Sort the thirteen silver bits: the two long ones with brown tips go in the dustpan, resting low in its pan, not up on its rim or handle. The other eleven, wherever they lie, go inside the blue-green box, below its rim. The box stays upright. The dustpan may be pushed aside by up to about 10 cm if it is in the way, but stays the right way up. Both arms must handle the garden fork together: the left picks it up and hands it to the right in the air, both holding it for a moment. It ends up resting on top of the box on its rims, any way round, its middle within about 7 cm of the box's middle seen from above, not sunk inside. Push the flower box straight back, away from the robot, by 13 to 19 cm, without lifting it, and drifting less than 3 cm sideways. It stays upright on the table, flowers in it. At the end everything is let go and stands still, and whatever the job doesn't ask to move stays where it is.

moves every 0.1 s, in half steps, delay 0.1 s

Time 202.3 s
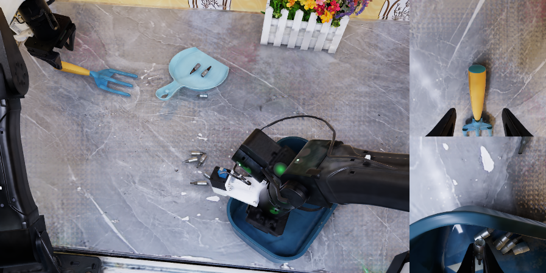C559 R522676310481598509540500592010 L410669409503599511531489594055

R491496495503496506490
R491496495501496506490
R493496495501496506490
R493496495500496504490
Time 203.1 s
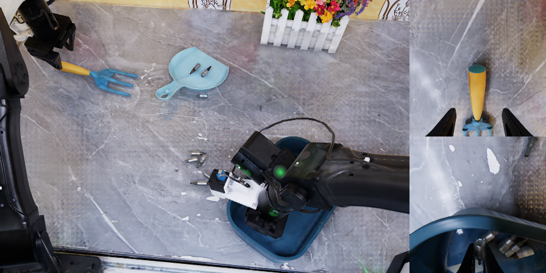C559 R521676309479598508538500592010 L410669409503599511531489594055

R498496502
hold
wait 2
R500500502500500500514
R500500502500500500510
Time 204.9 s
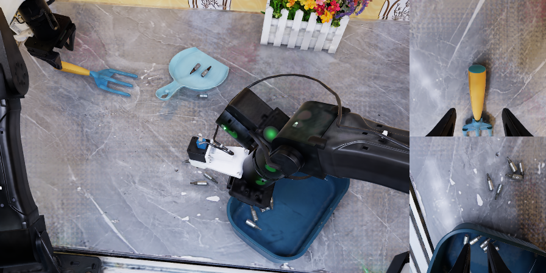C559 R511657317473596513529496595020 L410669409503599511531489594055

R447512539495478484500
R444514543495478486500
R447530539495478488500
R451542537495478486500
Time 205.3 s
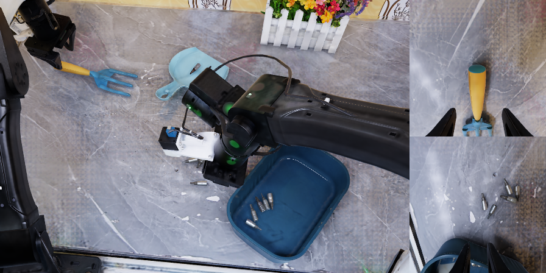C559 R501658325478597509519496598020 L410669409503599511531489594055

R462562526495478486500
R472570519495480488500
R485556509495486490500
R490550505495488492500
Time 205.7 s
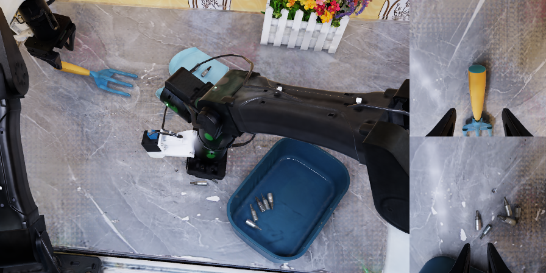C559 R495666329483598504510497599020 L410669409503599511531489594055

R490544505497492494500
R492546503497492494500
R496548500495494494500
R498544498495496494500
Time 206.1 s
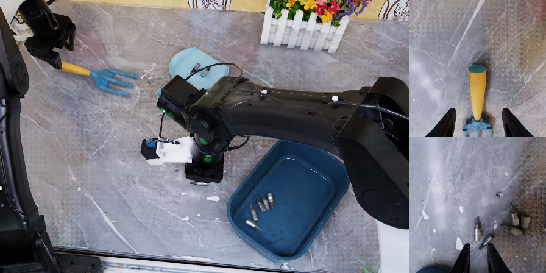C559 R494672330485599503505498600020 L410669409503599511531489594055

R500540496495498494500
R503538494495498494500
R505540491495498494500
R509542491493498493500
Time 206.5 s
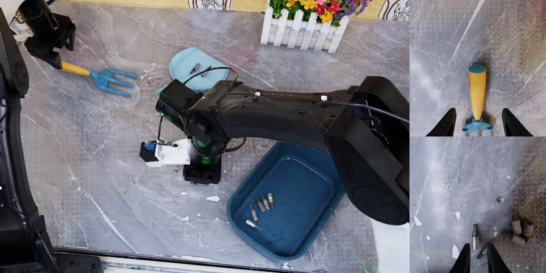C559 R493675331485599503504498600020 L410669409503599511531489594055

R511546489493500491500
R511544487493500491500
R511536487493500493500
R511530487493500493500
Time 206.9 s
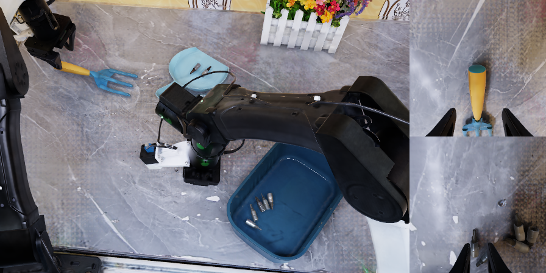C559 R493677331485599502504498600020 L410669409503599511531489594055

R511528489493500493500
R511526487493500493500
R511526487493500493500
R511524489493500495500
